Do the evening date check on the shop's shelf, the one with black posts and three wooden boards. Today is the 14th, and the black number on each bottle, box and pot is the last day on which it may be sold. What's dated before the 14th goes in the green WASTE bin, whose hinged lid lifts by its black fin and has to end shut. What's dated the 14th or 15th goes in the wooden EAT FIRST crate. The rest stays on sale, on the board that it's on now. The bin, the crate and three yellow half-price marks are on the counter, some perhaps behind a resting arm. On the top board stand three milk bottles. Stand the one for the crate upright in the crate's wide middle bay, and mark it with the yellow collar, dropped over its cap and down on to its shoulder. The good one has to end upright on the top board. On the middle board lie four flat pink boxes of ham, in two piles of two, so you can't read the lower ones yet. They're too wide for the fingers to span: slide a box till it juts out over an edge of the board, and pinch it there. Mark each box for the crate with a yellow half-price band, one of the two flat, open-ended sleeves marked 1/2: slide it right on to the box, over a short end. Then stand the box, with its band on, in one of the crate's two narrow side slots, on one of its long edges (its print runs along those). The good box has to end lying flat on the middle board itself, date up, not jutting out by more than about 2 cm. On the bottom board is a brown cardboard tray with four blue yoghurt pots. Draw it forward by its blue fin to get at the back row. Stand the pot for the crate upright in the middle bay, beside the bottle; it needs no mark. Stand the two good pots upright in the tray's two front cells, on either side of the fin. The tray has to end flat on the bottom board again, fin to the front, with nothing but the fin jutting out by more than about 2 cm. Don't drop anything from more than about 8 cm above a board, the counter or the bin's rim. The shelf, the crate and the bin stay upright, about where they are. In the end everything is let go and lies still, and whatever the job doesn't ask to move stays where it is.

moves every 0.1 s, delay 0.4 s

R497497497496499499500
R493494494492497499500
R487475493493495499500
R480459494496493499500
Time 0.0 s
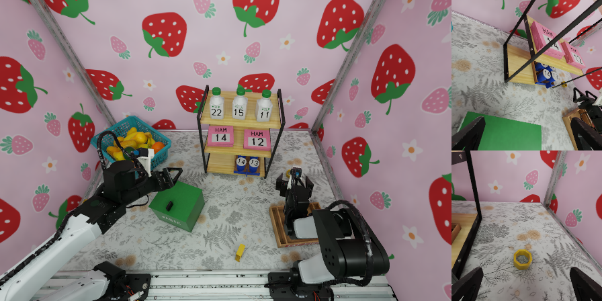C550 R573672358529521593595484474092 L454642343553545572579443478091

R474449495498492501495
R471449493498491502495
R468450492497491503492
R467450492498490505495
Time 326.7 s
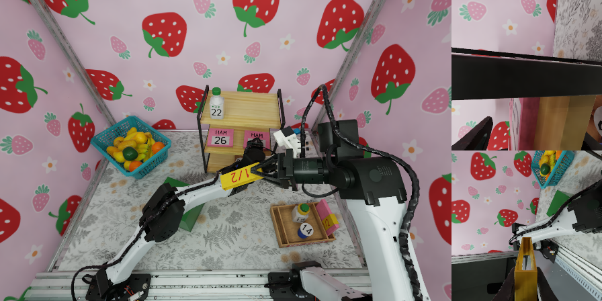C550 R516597313409536522540591514017 L534654383530523593505597475075

L502521500502499497500
L501529499
L500531497
L499529497
L496526496
L494530494
L490531490498499503500
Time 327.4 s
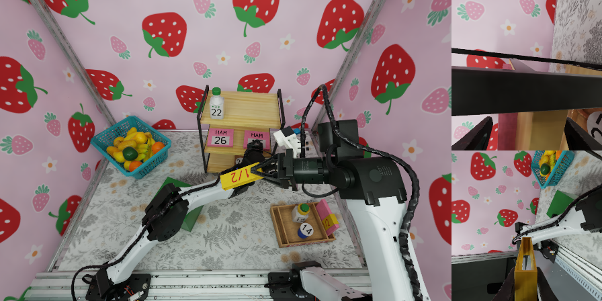C550 R516597313409536522540591514017 L535659384530520593507597476075

L488533486496498505500
L487533481495498508500
L487533477493498510500
L488534474493498510500
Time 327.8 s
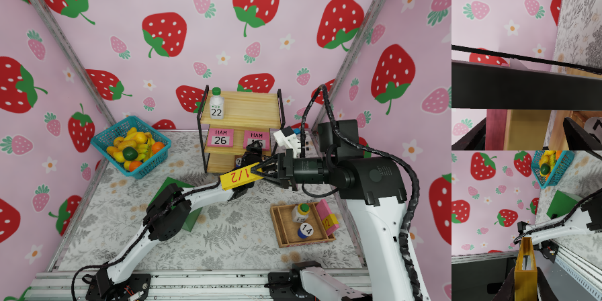C550 R516597313409536522540591514017 L535659384531515594513597480075

L490534471492498510500
L491534469492498510500
L493534467492499511500
L493533468492499512500
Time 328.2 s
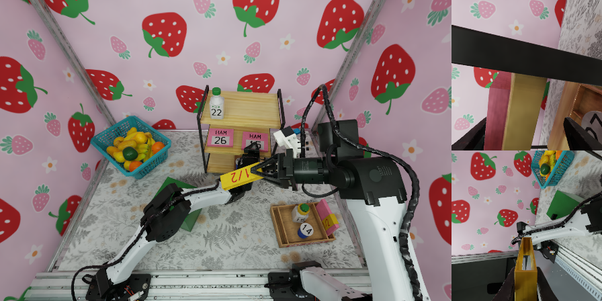C550 R516597313409536522540591514017 L532659381532512594516597482076

L494531470492500512500
L495522475491500513500
L495512478491501514500
L495499481492501512500
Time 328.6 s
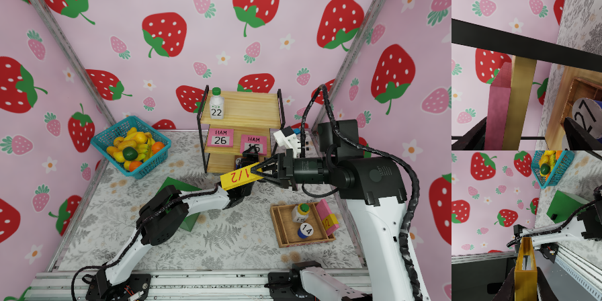C550 R516597313409536522540591514017 L531659375529512595516597482077

L496486482494501509500
L495478480499498506500
L493470478504496502500
L489468478510492501500
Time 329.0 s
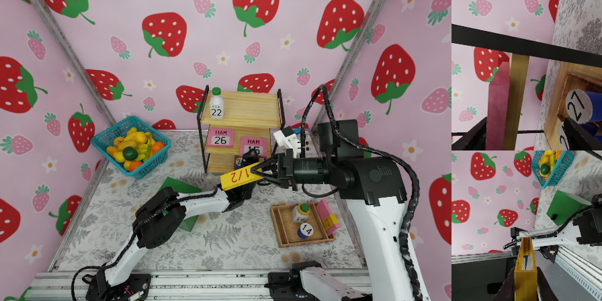C550 R516597313409536522540591514017 L530659372528518594510597479077

L483467480513490501500
L480468484514489500500
L482470489512491499500
L484472490511492499494
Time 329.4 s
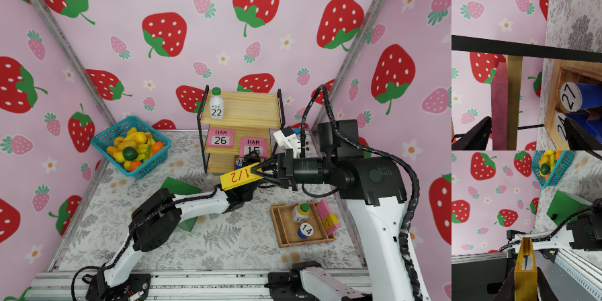C550 R516597313409536522540591514017 L530658369527521594505597477077

L486475490510493499494
L488481487509494500500
L490484488507495500500
L492488489506496501493
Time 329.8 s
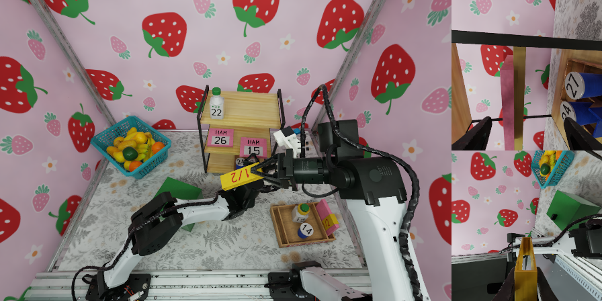C550 R516597313409536522540591514017 L527656365520513597502599486075

L492493492505496501493
L493497492503497502500
L494499492502498502466
L496502492501499502466
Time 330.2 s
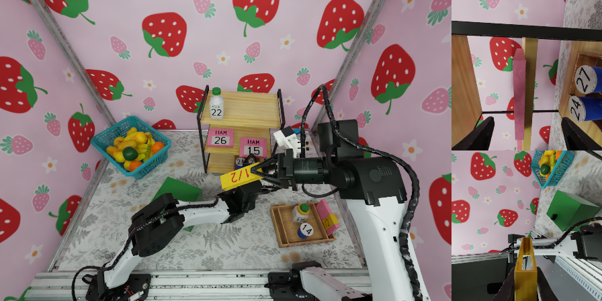C550 R516597313409536522540591514017 L525653364515506599502600494068

L496502492501499501482
L497502492
L497502493
L497501494
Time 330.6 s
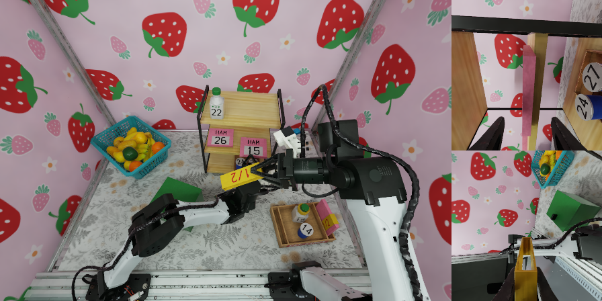C550 R516597313409536522540591514017 L524652364514503599502600496032

L498497497
L498495499
L499494500
L499495500
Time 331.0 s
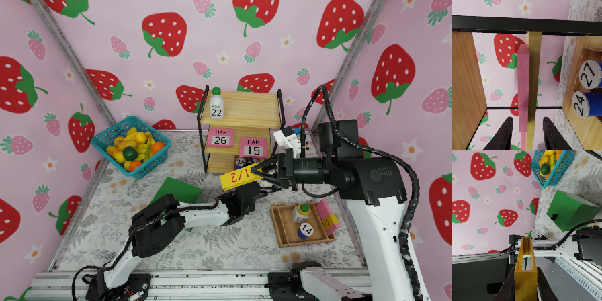C550 R516597313409536522540591514017 L524654362513503599500600497032

L499495500
L500495500
L500496500
L499496500
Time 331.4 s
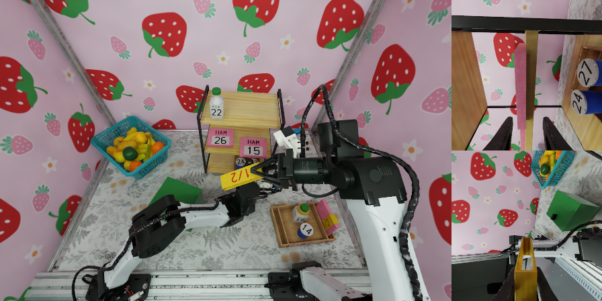C550 R516597313409536522540591514017 L524654362513503599500600497032

L499496500
L500496500
L500496500
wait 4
L498500505500499501500
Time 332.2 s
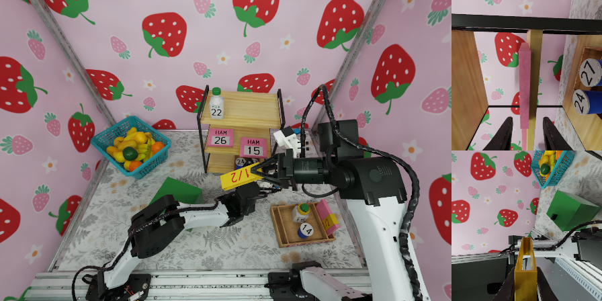C550 R516597313409536522540591514017 L524653362513503599501600497032

L496500509
L495500514499498501500
L495499516
L495499515
L498498515
L502498513
L504498513
L504499514
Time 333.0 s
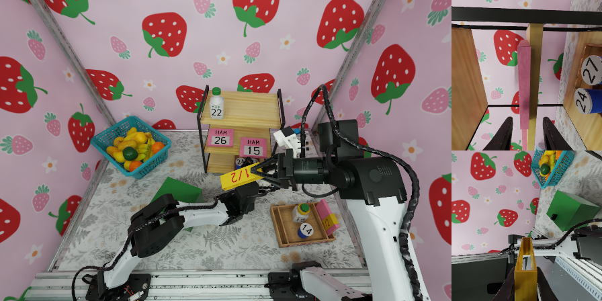C550 R516597313409536522540591514017 L522652364511503599500600497032

L504503514
L505505514
L505508511
L505510508
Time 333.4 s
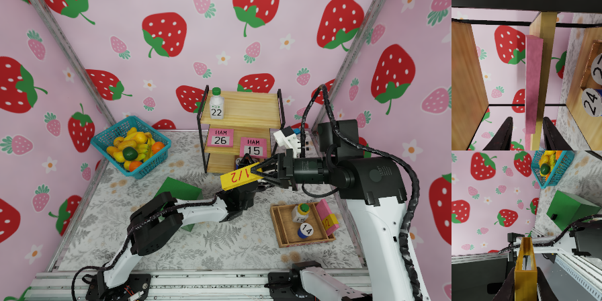C550 R516597313409536522540591514017 L521650367510502599501600497032

L505513507
L505512506
L505512507
L505512507
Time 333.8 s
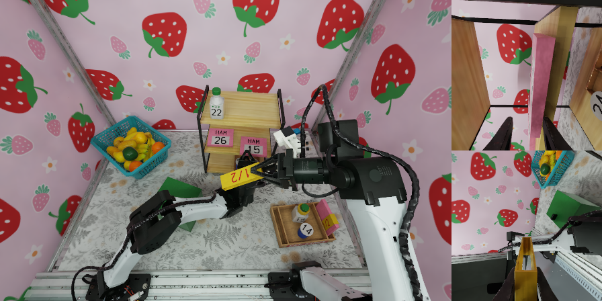C550 R516597313409536522540591514017 L521648369510502600502600498032

L505512506
L503513504
L502511502
L501505500
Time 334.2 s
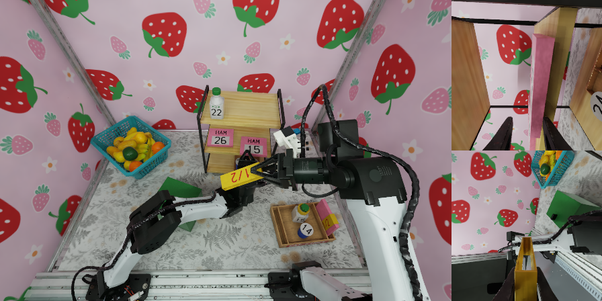C550 R516597313409536522540591514017 L522648369510502599502600498032

hold
hold
hold
L500500500501499500468
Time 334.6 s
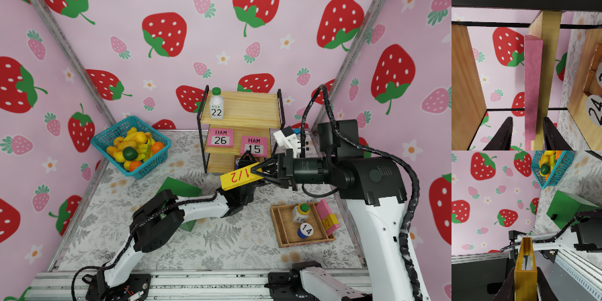C550 R516597313409536522540591514017 L522651370511504599500600496032

L500500500501499500468
L500500500501499500488
L499500499501499500489
L499500499501499500489
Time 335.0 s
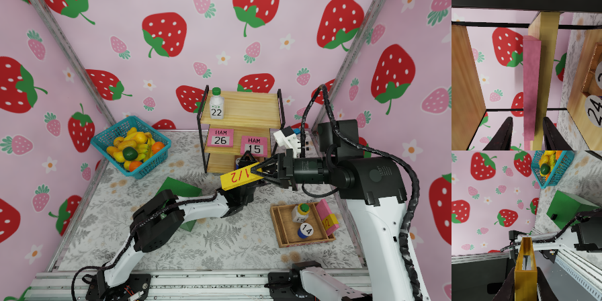C550 R516597313409536522540591514017 L522651370511504599500600496012

hold
hold
hold
hold
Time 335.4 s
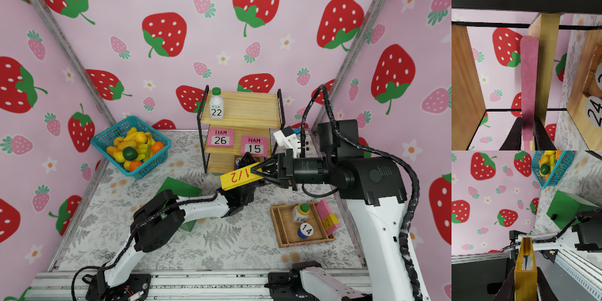C550 R516597313409536522540591514017 L523651370511503599501600497012

hold
L498499496
L498499492
L497499493
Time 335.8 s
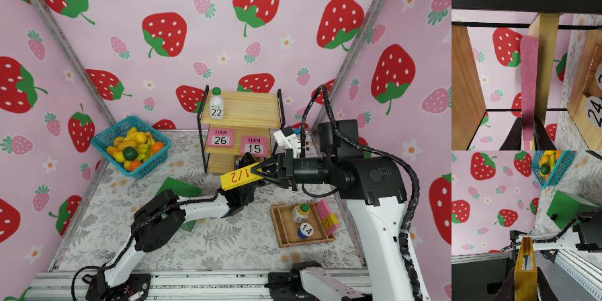C550 R516597313409536522540591514017 L523652370511503599500600497012

L498499490
L498499488
L498499487
L498499486
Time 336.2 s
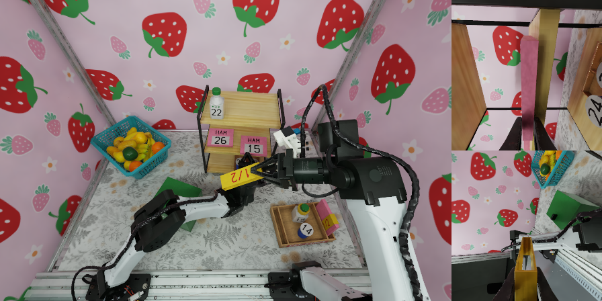C550 R517597313409536522540591514017 L522652370510502599501600498012

L498499485
L499499484497501502490
L499499486497501502490
L499499489497501502490
